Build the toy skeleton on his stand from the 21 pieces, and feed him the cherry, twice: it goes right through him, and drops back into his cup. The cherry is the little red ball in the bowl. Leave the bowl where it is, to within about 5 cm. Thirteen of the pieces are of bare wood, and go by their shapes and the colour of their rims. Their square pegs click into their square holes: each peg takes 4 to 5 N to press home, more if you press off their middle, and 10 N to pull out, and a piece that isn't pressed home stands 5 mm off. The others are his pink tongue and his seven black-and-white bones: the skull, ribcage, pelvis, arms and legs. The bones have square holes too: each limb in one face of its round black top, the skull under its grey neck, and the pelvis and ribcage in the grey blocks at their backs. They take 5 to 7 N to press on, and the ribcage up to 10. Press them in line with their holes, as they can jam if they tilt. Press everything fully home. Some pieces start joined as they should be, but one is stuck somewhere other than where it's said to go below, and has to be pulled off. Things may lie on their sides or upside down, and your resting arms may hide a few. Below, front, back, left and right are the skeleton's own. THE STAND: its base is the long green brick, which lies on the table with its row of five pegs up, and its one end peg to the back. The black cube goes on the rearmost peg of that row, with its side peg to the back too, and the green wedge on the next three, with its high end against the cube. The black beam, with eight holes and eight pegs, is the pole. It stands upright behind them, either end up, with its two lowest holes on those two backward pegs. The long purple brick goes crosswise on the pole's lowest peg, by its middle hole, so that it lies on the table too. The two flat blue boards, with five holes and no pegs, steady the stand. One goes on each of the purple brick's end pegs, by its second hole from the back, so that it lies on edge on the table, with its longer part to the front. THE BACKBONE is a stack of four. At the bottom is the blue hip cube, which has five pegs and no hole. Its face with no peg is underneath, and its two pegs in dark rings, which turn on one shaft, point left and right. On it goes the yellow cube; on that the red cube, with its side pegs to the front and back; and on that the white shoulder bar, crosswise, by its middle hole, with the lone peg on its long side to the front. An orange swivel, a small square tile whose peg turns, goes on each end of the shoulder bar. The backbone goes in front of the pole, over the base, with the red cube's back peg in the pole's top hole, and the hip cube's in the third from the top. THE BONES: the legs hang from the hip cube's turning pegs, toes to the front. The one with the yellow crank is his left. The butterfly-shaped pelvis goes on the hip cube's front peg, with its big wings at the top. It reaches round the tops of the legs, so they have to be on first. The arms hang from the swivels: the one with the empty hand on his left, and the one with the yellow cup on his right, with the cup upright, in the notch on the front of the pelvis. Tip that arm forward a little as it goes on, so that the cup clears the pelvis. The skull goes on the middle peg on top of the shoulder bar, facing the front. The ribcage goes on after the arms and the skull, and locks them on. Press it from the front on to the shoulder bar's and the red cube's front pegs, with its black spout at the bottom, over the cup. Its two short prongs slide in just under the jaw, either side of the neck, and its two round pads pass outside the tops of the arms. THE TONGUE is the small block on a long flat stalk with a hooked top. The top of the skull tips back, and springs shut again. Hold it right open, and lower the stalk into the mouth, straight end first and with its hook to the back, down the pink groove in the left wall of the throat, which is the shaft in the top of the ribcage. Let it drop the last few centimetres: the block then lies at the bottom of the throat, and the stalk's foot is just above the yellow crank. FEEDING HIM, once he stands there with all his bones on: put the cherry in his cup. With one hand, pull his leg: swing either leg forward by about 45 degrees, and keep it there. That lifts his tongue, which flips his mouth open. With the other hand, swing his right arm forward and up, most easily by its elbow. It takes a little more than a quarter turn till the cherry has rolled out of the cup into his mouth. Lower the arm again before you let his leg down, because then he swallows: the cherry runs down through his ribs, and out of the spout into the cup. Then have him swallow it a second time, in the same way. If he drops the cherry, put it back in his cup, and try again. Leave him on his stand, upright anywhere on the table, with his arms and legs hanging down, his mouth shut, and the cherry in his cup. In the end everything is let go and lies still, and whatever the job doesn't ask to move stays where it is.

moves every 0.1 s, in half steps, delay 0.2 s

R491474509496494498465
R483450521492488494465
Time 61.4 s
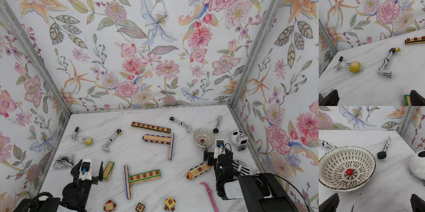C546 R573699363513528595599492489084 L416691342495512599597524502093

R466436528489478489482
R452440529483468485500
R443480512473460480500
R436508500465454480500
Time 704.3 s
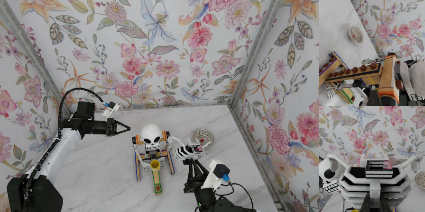C546 R523637314480493598586546521012 L469648358594533511535413465000

R450516469503494480490 L534500504466510496500
R438518462505490476490 L539502514466512496500
R432528468508492468490 L551516515458514495500
R435530476508494466490 L559522514454516495500
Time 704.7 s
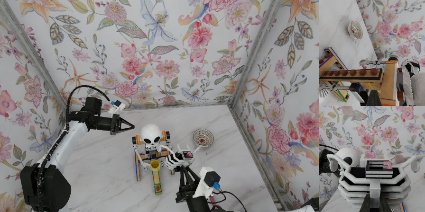C546 R516639309475493597588539526012 L473650362594535505535410474000

R451524485508498472490 L556516507460514496500
R456524491506498474490 L555512493466514494500
R460524494505498476490 L547504481472512492500
R462526496505498478490 L543496481479512491500
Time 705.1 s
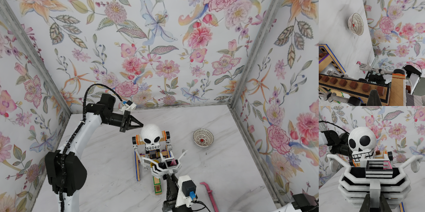C546 R506644307471494596593521529012 L482657366593536493535407488000

R468528498505498480490 L539494484483512489500
R474524500505498484490 L533494486487510489500
R480518501503498488490 L525492486487508491500
R484516503503500490490 L519488483491506491500
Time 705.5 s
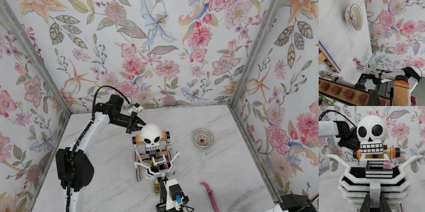C546 R501649306470495595595509530012 L489659365593534486533406494000

R486514503503500490490 L517488487493506492500
R486514503503500490490 L513486489495506492500
R486512503502500492490 L511488489495506492500
R488512505500500492490 L509486491495506492500
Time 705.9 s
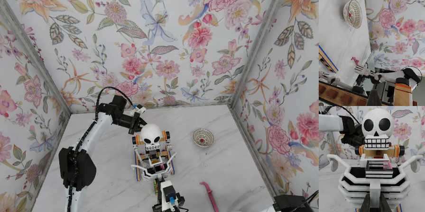C546 R499651306470496595595504530012 L490660365593534485533406495000

R490508503 L507484488497504492500
R494506502 L505482488497504492500
R496506500 L505482486497504492500
R498508500 L505480486497504492500
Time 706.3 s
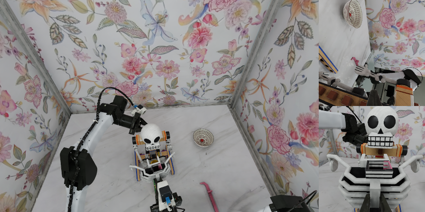C546 R498651307470496595595502530012 L491660365593533484533406496000

R498508502 L505480486497504492500
R498508500 L505480486497506492500
R498508500 L505480486497506492500
R498508502 L505480486499506492500
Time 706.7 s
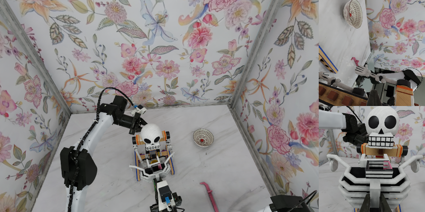C546 R498652307469496595595501531012 L491660365593533484533406496000

R498508500 L505482486499504492500
R498508500 L505484486499504492500
R498508502 L505484486497504492500
R498508502 L505478486499504492500
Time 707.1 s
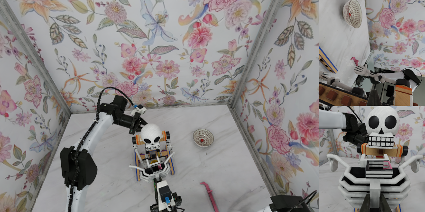C546 R498652307469496595595501531012 L491661365593533484533406497000

R498508500 L505476486499504492500
R498508500 L505476486499504492500
R498508506 L505476486499504492500
R497508512500504500490 L505476484499506492500
R497508516 L505476486499506492500
R495506516 L505476484499506492500
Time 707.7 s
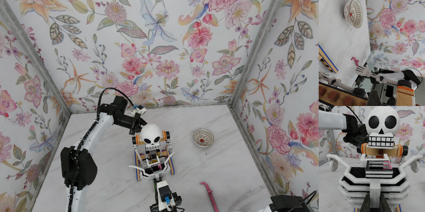C546 R498652308470496595595501530012 L491661365593533484533406497000

R495502516500504502490 L505478486499504492500
R495500514 L505482486499504492500
R495500510 L505484486499504492500
R496500504 L505480486499504492500
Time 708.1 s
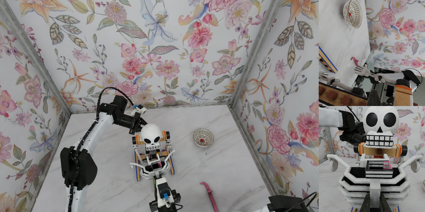C546 R497652310472497596596500528012 L491660365593533484533406497000

L505478486499504492500
L505476484499504492500
L505476484499506492500
L505476484499506492500
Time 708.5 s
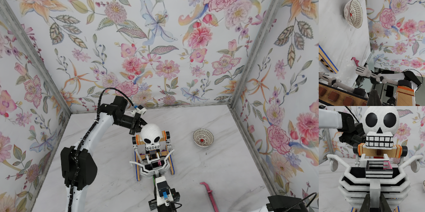C546 R497652311472497596596500528012 L491661365593533484533406497000

L505474484499506492500
L505476486499504492500
L505478486499504492500
L505480486499504492500
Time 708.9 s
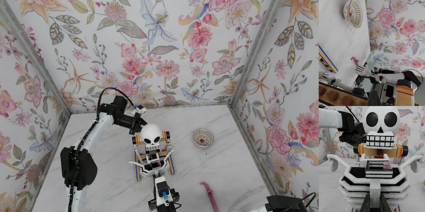C546 R497653311472497596596500528012 L491661365593533484533406497000

L505480486499504492500
L505480484499504492500
L505478484499506492500
L505476484499506492500
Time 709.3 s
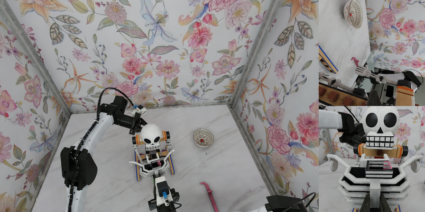C546 R497652311473496596596501528012 L491661365593533484533406497000

L505472484499506492500
L505476486499504492500
L505478486499504492500
L505480486499504492500
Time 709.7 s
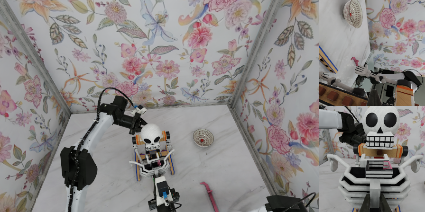C546 R497652311473496596596501528012 L491660365593533484533406497000

L505480484499504492500
L505480484499506492500
R500502506 L505476484499506492500
R499502512500502500490 L505474484499506492500
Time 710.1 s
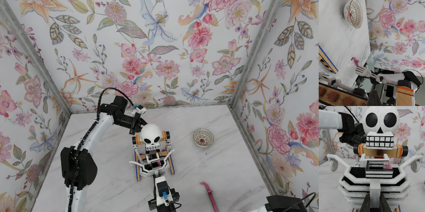C546 R497652311473496596596501527012 L491661365593533484533406497000

R497502514 L505474486499504492500
R497500514500504500490 L505478486499504492500
R495496514 L505480486499504492500
R495494514 L505480486499504492500
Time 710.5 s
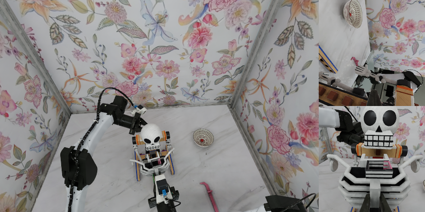C546 R497653313474497597597500526012 L491661365593533484533406497000

R498496508 L505480484499506492500
R498498502 L505478484499506492500
L505478484499504492500
L505476484499504492500
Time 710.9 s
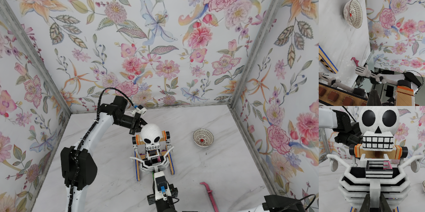C546 R497653315475497597597500525012 L491661365593533484533406497000

L505476486499504492500
L505474484499506492500
L505474484500506492500
L505472484500506492500
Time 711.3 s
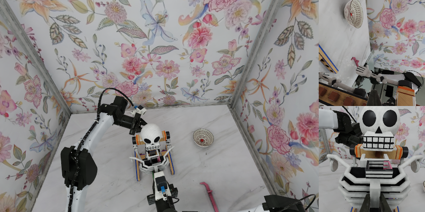C546 R496653315475497597597500525012 L491661365593533484533406497000

L505476486499504492500
L505476486499504492500
L505476486499504492500
L505478486499504492500
L505478486499504492500
R500500506500504500490 L505478486499504492500
R499500512 L505478484499506492500
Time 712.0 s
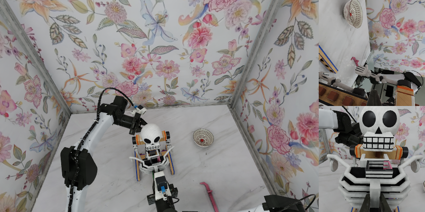C546 R496653315475497597597501525012 L491661365593533484533406497000

R497500514 L505478484499506492500
R501498518500506500490 L503478486498504494500
R499498518 L503480488500504494500
R497498516500504500490 L503480490500504494500
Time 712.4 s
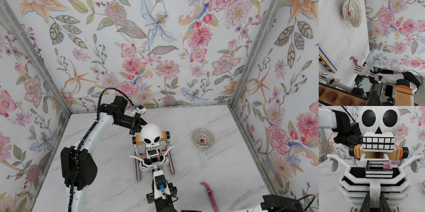C546 R496653316477497597597500523012 L491660365593532483532405497000

R497500512 L503480490500504494500
R500500506 L503480490500504494500
L503480490500504494500
L503480490500504494500
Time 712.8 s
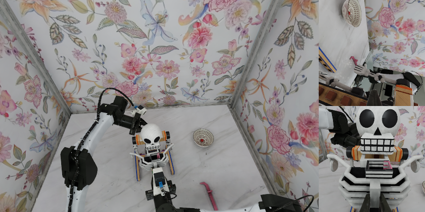C546 R496653318478497598598500522012 L491660365593532483532405498000

L502486492
L502490492
L502492494
L502492494
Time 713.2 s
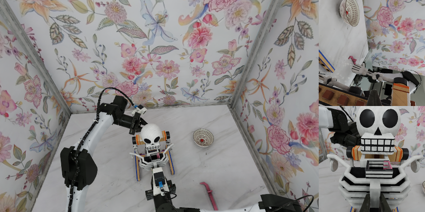C546 R496653318478497598598500522012 L491659364594531483531405497000

L502492494
L502492494
L502492494
L502492496
L502492496
L502494496
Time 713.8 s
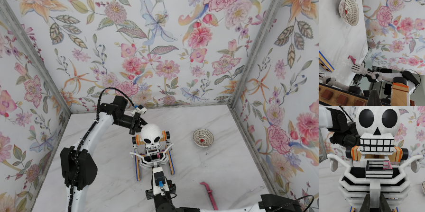C546 R496653318478497598598500522012 L491659364594530482530405497000

L502496496
L502496496
L502496498
L502496498
L500496498
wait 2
R498500508500502500490 L502498492
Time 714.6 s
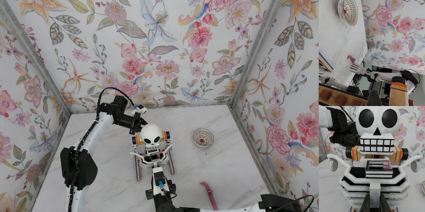C546 R496653318478497598598500522012 L491658364594530482530405497000

R497500514500504500490 L505498488
R497500518 L505498482
R493502518500504500490 L505490478
R493502514 L503476480508500499500
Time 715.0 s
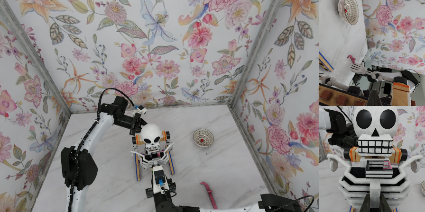C546 R496652320480497598598500520012 L492661363593530481530405500000

R491502513502502500490 L503468480510500497500
R493502514502502500490 L503472480510500499500
R493502512 L503478482506500498500
R494500506 L501482488
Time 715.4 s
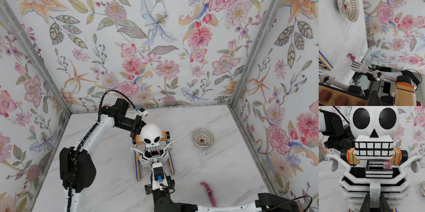C546 R496653323482496598598501518012 L492660360593530480530405498000

R494498502 L499484492
R496498500 L498482494
R496500500 L498482494
R496502500 L497480492
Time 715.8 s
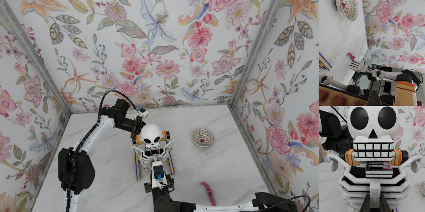C546 R496652323483496598598502517012 L493660360593530480530405498000

R496502500 L497480492
R496502500 L497482492
R496502500 L497482492
R496502500 L497480492
R496502500 L497480492
L497480492
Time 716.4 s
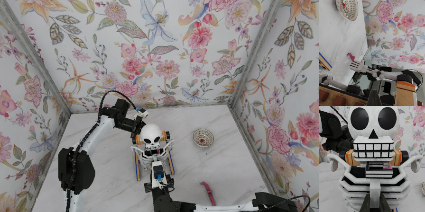C546 R495653323483496598598501517012 L493660360593530480530405498000

L499480492
L497480492
L497480492
L497476490
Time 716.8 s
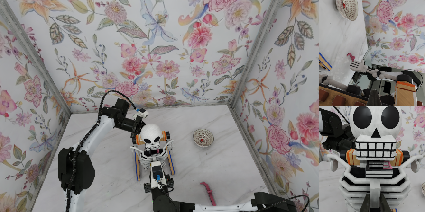C546 R495653323483496598598500517012 L493660360593530480530405498000

L497472488
L497470488506498498500
L497468486506498498500
L497472488506498498500
L497476492
L498486496
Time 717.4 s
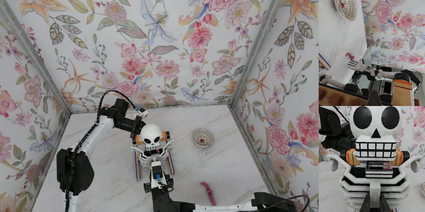C546 R495653323483496598598500517012 L493658359594529481529404497000

L500494498500500500500
L500498498
L498496498
L500496498
L500496498
L500496498
L500496498
L500496498
L500496498
hold
L498496498
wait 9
R500498506
R497498512
R497498512
R497498514
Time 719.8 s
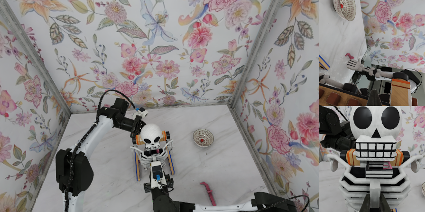C546 R495652324483496598598501517012 L493658359594529481529404496000

R497500516
R497500514
R500502508
R498502504
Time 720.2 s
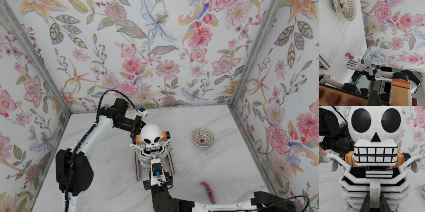C546 R495652326483495598599501517012 L493658359594529481529404497000

hold
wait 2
R500502508
R497502514
R497502516
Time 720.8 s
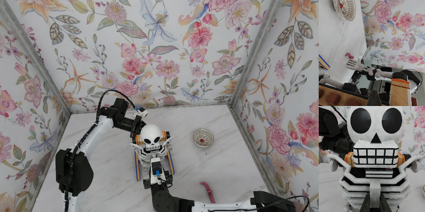C546 R494652327483495598598501517012 L493658359594529481529404496000

R497502510
R498502504
hold
hold
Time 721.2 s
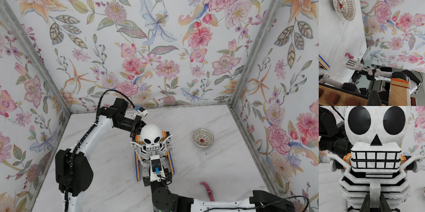C546 R494652328483495598598501517012 L493658359594529481529404496000

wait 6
R500502506
R497502512
R497500510
R500500506
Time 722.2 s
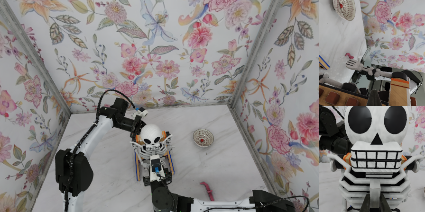C546 R494652329483496598598500517012 L493658359594529481529404496000

hold
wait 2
R500500506498502500490
R500500508
R500500506
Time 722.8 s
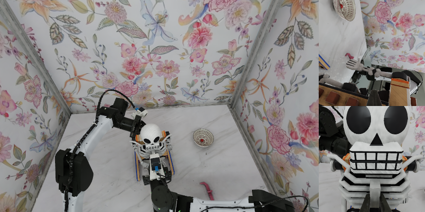C546 R494652330483496598598501517012 L492658359594529481529404496000

hold
hold
hold
hold
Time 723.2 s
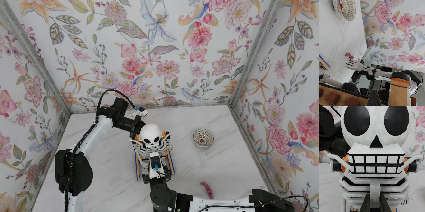C546 R494652331483496598599501517012 L492658359594529481529404496000

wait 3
R500502502 L502500498
R502500504 L502498494
R502500506 L502498492498502500500
R502500506 L505496490
